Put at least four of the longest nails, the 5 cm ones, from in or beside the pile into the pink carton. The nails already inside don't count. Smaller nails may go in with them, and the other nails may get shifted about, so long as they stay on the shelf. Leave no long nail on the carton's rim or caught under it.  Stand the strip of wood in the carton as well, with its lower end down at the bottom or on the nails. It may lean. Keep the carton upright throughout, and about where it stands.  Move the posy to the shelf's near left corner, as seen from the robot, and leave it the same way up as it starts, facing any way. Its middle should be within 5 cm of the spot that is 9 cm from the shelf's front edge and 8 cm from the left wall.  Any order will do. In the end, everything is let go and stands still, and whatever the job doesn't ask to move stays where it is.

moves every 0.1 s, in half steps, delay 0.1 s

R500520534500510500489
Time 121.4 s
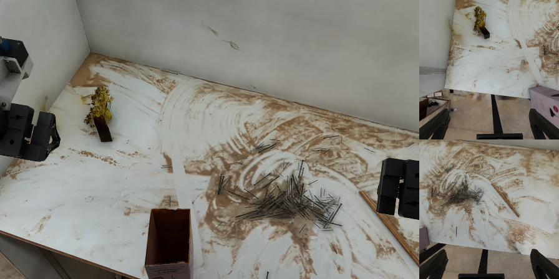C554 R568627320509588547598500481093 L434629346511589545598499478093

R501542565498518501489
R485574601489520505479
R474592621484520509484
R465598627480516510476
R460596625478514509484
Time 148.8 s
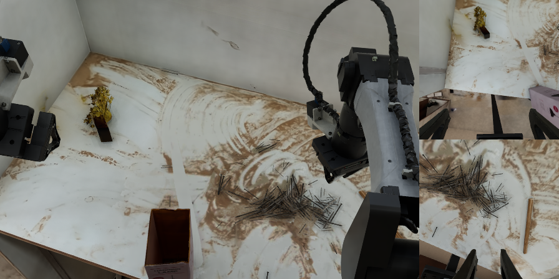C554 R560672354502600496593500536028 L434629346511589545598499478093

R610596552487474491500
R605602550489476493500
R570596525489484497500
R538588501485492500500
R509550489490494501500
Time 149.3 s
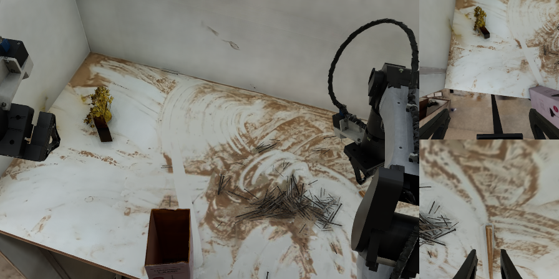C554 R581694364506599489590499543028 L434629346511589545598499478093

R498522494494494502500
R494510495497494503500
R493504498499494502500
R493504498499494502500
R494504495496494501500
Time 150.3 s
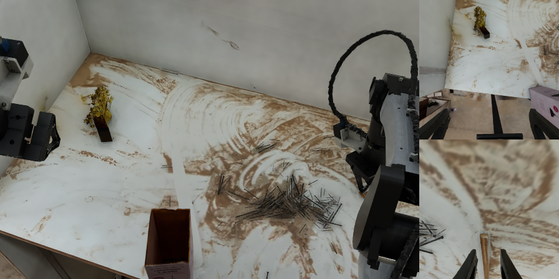C554 R582698363506599486589501546028 L434629346511589545598499478093

hold
hold
hold
hold
hold
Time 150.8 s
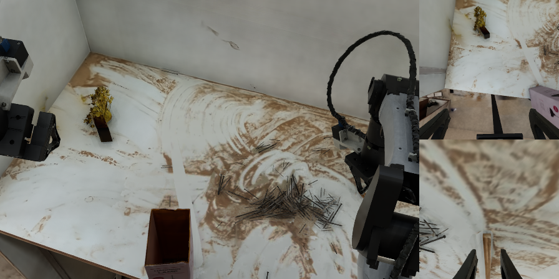C554 R581698362506599485589502546028 L434629346511589545598499478093

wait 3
R494510502
R491518505
R490526503
R490532503
R496532499
R499526502
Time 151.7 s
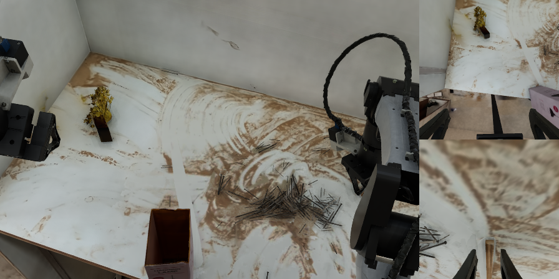C554 R580701363506599485588502547028 L434629346511589545598499478093

R502522501
R502518499
R502514499
R502510499
R502508499502504499492
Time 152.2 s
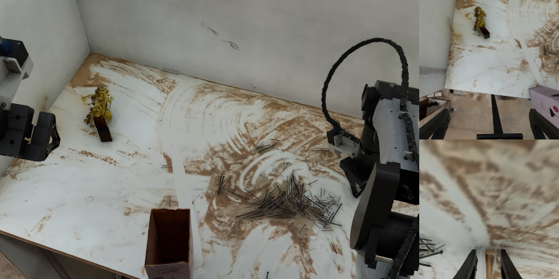C554 R580703363506599485588502547028 L434629346511589545598499478093

R502508499502504499492
R501506498502504501484
R497506497501502504486
R497506497499502504489
R495506497499502504492
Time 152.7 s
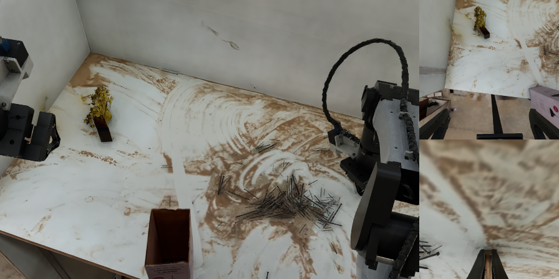C554 R581703363508599486589500546009 L434629346511589545598499478093

R495506497499502504493
R495506497499500504495
R495506497
R495506497
R495506497
R493506498
R493506498
R495506497
R495506497
R488474508509494510492
R481442518517490516492
R476382532547480523492
R475322547577474527492
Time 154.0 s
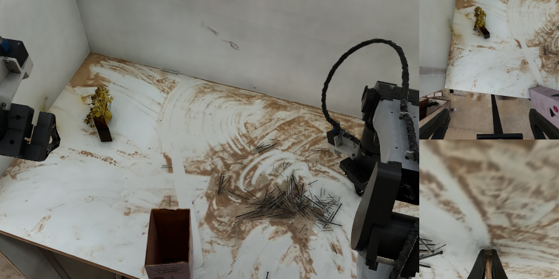C554 R580703362505599486588502548009 L434629346511589545598499478093

R471270542596474527492
R473244542603476523492
R458258513590476521492
R441290484574476524492
R426314464553476530492
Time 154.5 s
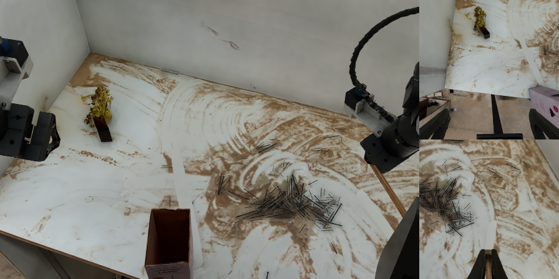C554 R573667362486594531583494555009 L434629346511589545598499478093

R419318453540476534492
R417310460540476534492
R414300463543476531492
R405294462550478529492
R399294457554480527492
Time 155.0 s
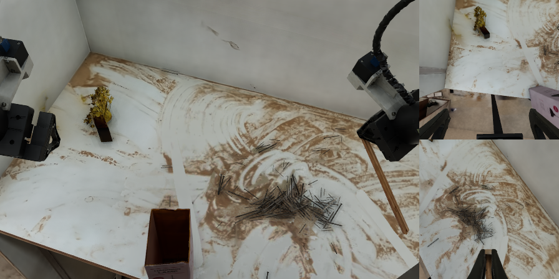C554 R560639357464579549578497563009 L434629346511589545598499478093

R389304452556484525492
R381308452556484525492
R366324442554484527492
R361344433549484531492
R357366428536480535492
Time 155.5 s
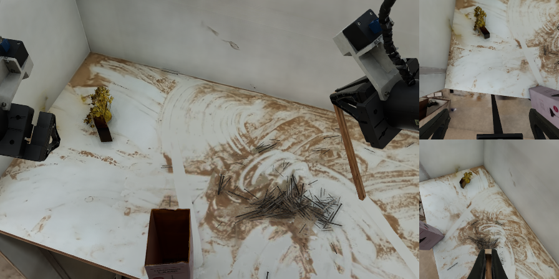C554 R540610348447557563573491568009 L434629346511589545598499478093

R356368431529476539492
R358370437530478543492
R358378438530480545492
R356388431533480546492
R358388426539482547492
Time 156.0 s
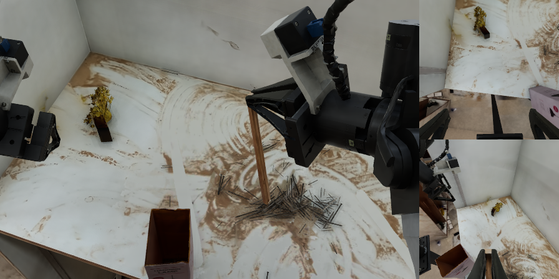C554 R509596335426536556561501579009 L434629346511589545598499478093

R378428422529482535492
R400460424522482523492
R449460455519492515492
R484454482520502511492
R508442498522508510492
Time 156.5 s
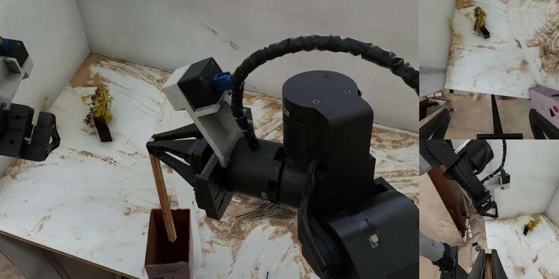C554 R484596320412524541544507590009 L434629346511589545598499478093

R512440498524508510492
R511444497521508508492
R511446495521508508492
R510452493519506507492
R508462493514504506492
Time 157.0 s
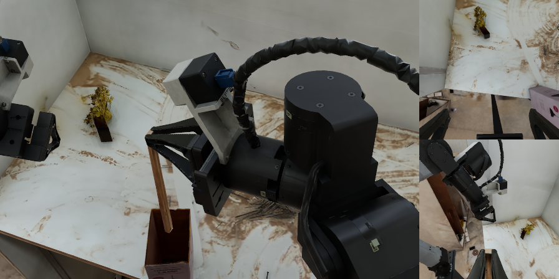C554 R484593321413520545546504589009 L434629346511589545598499478093

R503476497507502504492
R500488500
R499496502
hold
hold
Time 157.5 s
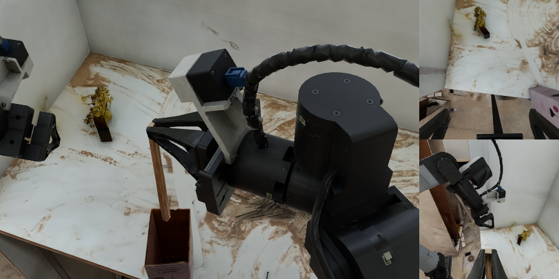C554 R485588320413515546547501588009 L434629346511589545598499478093

R499504502
R499506502
R499506502
R498504501
R500504500
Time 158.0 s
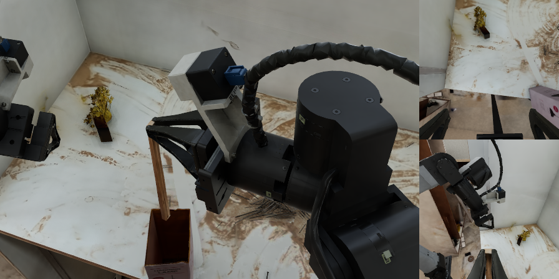C554 R485588320413515546547501588009 L434629346511589545598499478093

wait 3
R499512502509500502492
R499520504519500507492
R499558504519500507492
R500578500518500505492
R501586498516500506492
R501586498516500506492
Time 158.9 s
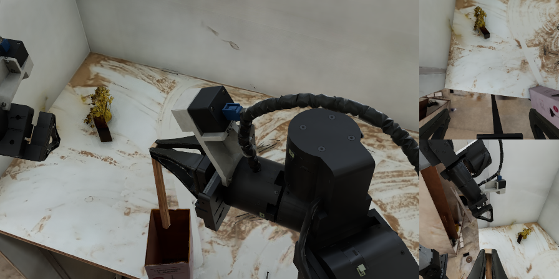C554 R485602321413513547547499588009 L434629346511589545598499478093

R501588498516500506492
R501590498516500506492
R501590498516500504492
R501590498514500504492
R501580498511500503492
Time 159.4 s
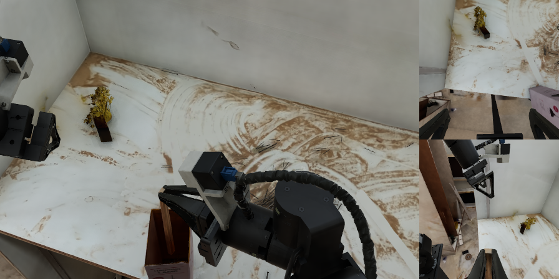C554 R485626320413513547547499588009 L434629346511589545598499478093

R501570496509500502492
R501566496502500499492
R503572495495500497492
R503554497
R501532498
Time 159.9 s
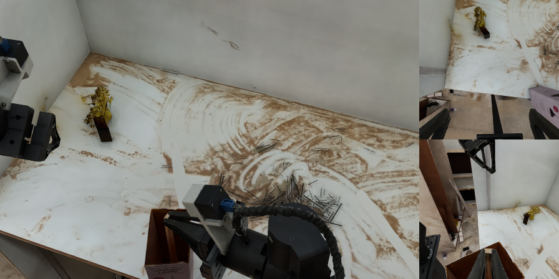C554 R485640319413515547547500588009 L434629346511589545598499478093

R501510498
R501506498
R501510498502500499518
R501512498502498499518
R501512498499498498514
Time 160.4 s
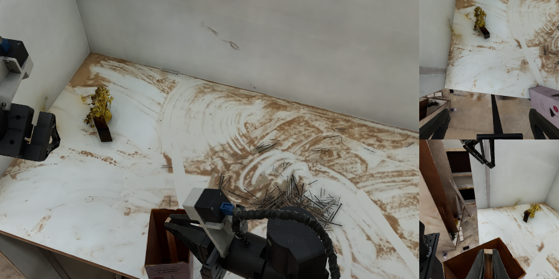C554 R485643319413515547548501588018 L434629346511589545598499478093

R501508498
R499506498
R499506496
R499506496
R499504498
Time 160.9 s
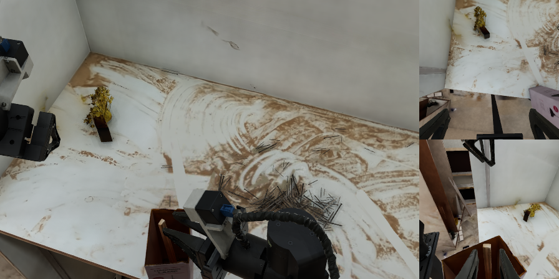C554 R486644319413516547547501588025 L434629346511589545598499478093

hold
hold
hold
hold
R506508498486504494500 L499518538499484498493
R511514497473508485500 L497534574498468494493
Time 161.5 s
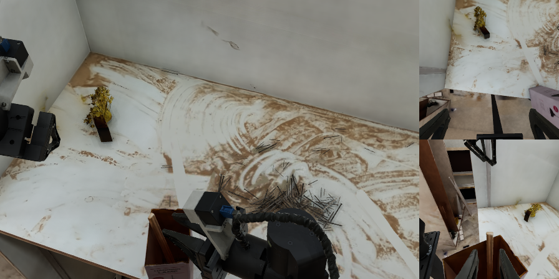C554 R486645319413516546547501588025 L434629346511589545598498479092

R541492504468526476500 L501562613489456493484
R569462515472544471500 L505582632481452493487
R603454521476562470500 L509586639478452496482
R626472523474574468500 L511574639482452497488
R637488525477582473500 L510568635485452500482
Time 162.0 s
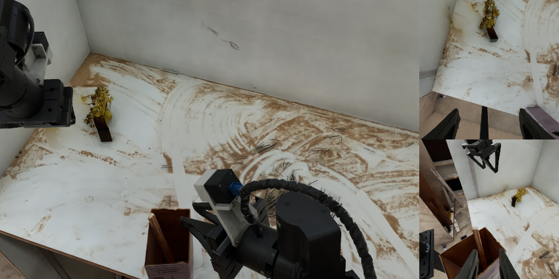C554 R495638321426533559564506577025 L437645367506594533600494501067

R640484529485588479500 L508570629486452502487
R633472527499586490500 L509586625488452502487
R630456528511584497500 L508604617486452502493
R599456518515562502500 L506626596489454503500
R570460510516544504500 L506638582491456505500
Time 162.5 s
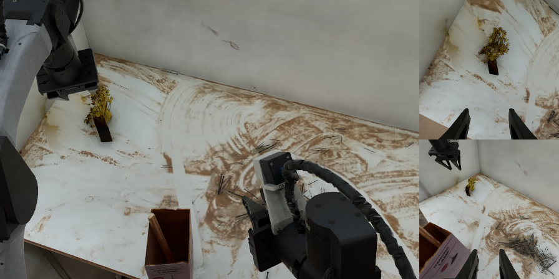C554 R517636326464542583592500540025 L440662395499596527596494527046

R539470505511526503500 L502628535487470506500
R522478504507516504500 L501608510485482507500
R514482504507510504500 L498562499491490505500
R509482503506508505500 L496536495495494506500
R507482502506506505500 L494524495495496506500
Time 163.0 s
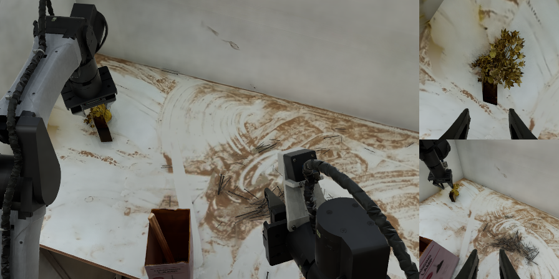C554 R523633327475540588596498528025 L441682401495598518592497540046

R507482502506506505500 L496520495495496506500
R505482503507504502500 L496512495495498506500
R504482501507504502500 L496512495495498506500
R502484501507502502500 L496512495495498504500
R500488500 L498512494
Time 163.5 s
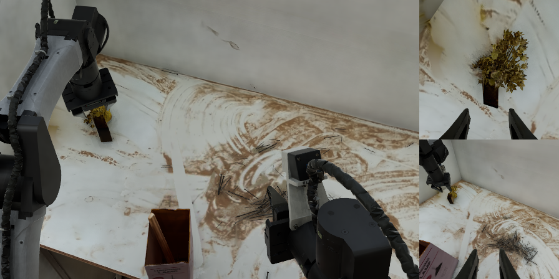C554 R524632327477538589597499525025 L441683402493598518591499541046

R498494501 L498510494
L499502496
L500496500
L501494502
hold
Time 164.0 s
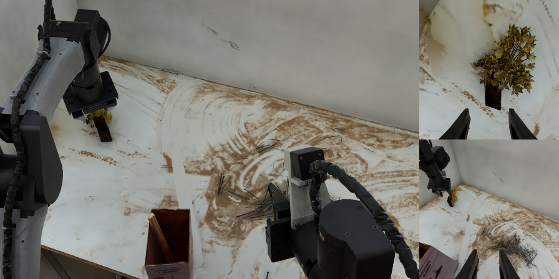C554 R524631327477536590597499525025 L441685401492598516591500542046

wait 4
L505518503
L509536508500502500500
L509558508
L506576506
L503576503
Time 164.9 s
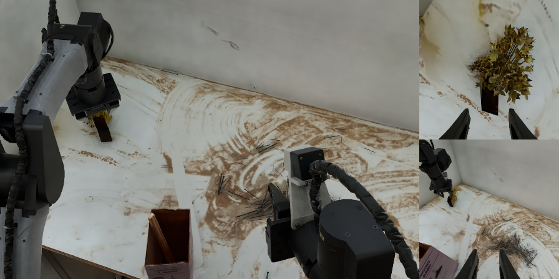C554 R524631327477536590597499525025 L442689401492598516591501541046

L500564508
L501542510506500500500
L499528511506500500500
L500518506
L499512504
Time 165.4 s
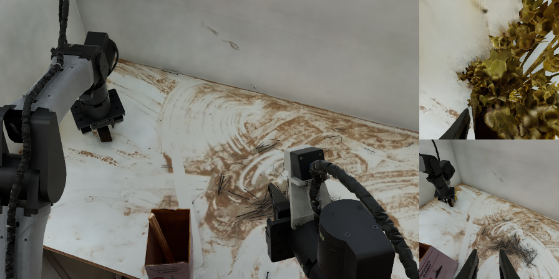C554 R524631327477536590597499525025 L442699401492599515591501541046

L498510501502500499494
L498506501502500499494
L498506499502500499489
L499506498500500500489
L499504496500500500489
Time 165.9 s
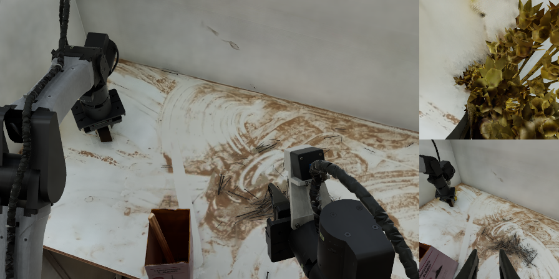C554 R524631327477536590597499525025 L442700402492598516591500541035

L499500498502500499489
L499500498502500499489
L498494501502500499489
L498492501500500500489
L500492500500500500490
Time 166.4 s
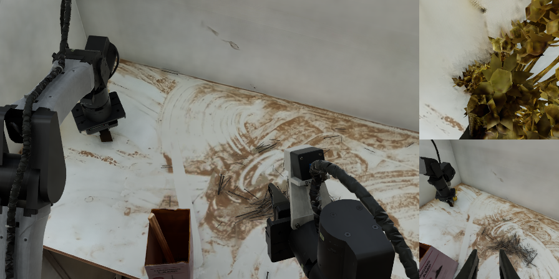C554 R524631327477536590597499525025 L442701402492598516591501541019

L500492500500500500491
L500492500500500500494
L500492500500500500494
L500492500500500500504
L500494500
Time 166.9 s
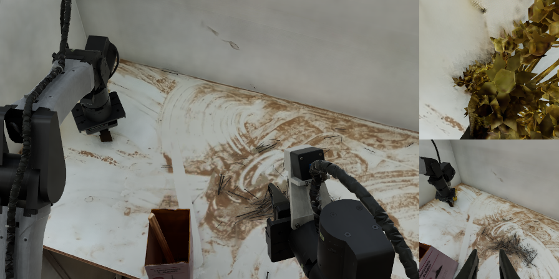C554 R524631327477536590597499525025 L442701402492598516591501541018

L494468494502486499500
L487442485501472498500
L458430450507442496500
L432424420515416495500
L407436386516404499500
L390452379517400501500
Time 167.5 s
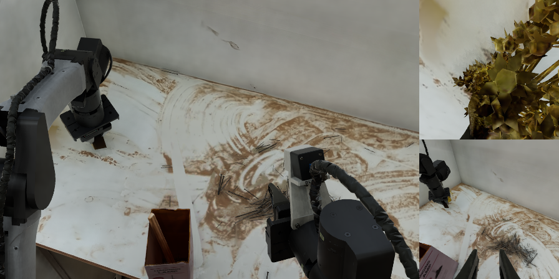C554 R524631327477536590597499525025 L437695390490599511578501562018

L391484382516404504500
L397506381514410504500
L427530403506438505500
L451544427499462504500
L476538470501482504500
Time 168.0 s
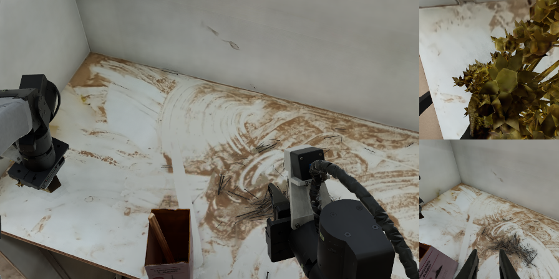C554 R524631327477536590597499525025 L419693363483598505536502593018

L487532491504492505500
L492518507506496505500
L492514509506496505500
L493514504503498503500
L493518498
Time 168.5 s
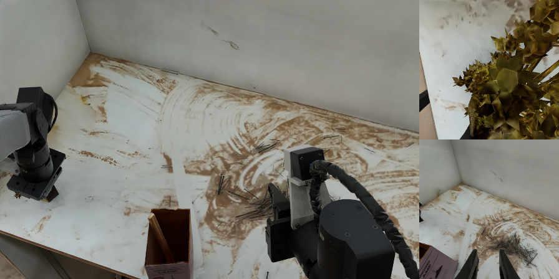C554 R524631327477536590597499525025 L418697361483598506532500595018

L492520494
L494518494
L494516494
L492516494
L494514494
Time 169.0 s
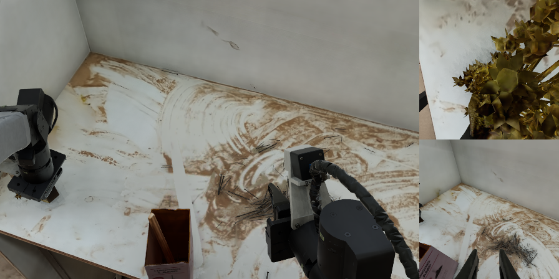C554 R524631327477536590597499525025 L418698361483598506532500595018

L494514494
L494512494
L494510495
L495508497
L498506499
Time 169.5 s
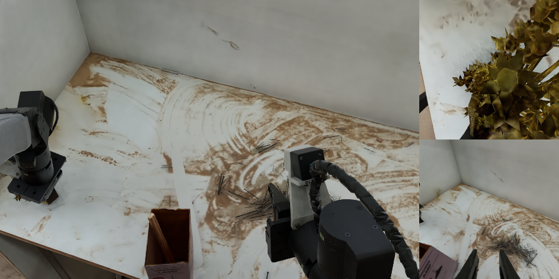C554 R524631327477536590597499525025 L417699361482598506532500595018

L498504499
hold
hold
hold
hold
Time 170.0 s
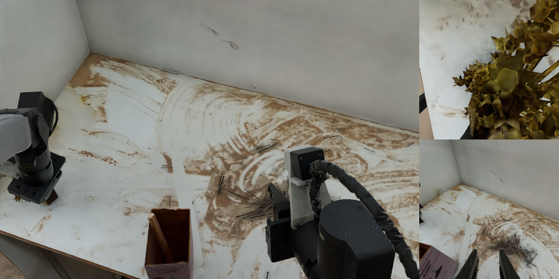C554 R524631327477536590597499525025 L417700361481598506532501595018

hold
hold
L500500500500500500533
L500500500500500500533
L500500500500500500520
hold
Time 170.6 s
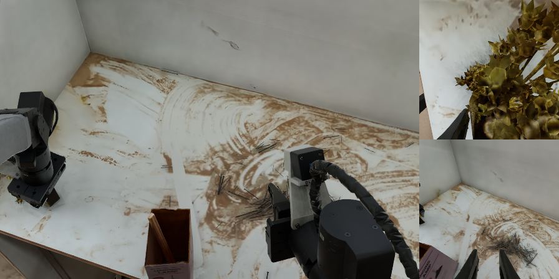C554 R524631327477536590597499525025 L417700361481598506532500595049

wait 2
L502482493498500501500
L502464487494500500500
L502444485494500500500
L503426489496500499500
L503394495
L502370493
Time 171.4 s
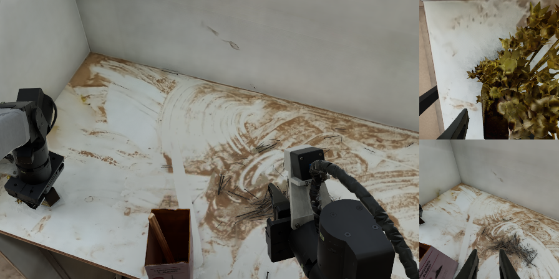C554 R524631327477536590597499525025 L417695359481598501531505595049

L502364506506500500500
L502372512511500501500
L501414502
L502450491
L504472484
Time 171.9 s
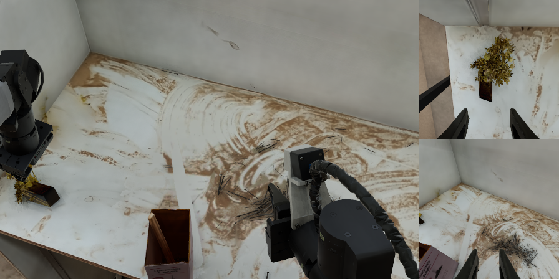C554 R524631327477536590597499525025 L417677363481598506531500595049

L502474491
L503474497
L502474499
L502476501
L501478504
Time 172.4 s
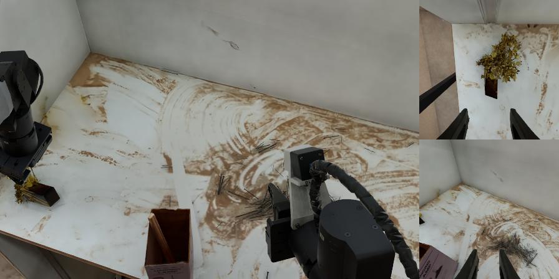C554 R524631327477536590597499525025 L417676361481598504531502595049

L501488504
L501496504
hold
L502504501
L501504502
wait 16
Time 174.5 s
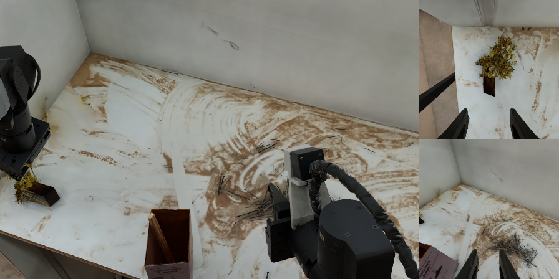C554 R524631327477536590597499525025 L417673361481598506531500595049

done
